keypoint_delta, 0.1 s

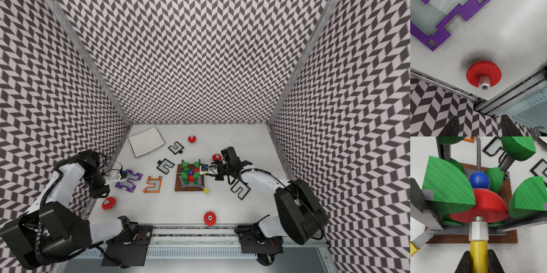R 4 698 316, -74 66 16, -1 -25 97, 15. L -496 673 204, -19 97 -14, 60 0 -80, 39. Camera 799, -1 77 63, 100 1 0

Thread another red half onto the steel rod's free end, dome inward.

R500500500500496515500503486 L493510496496500495494499505
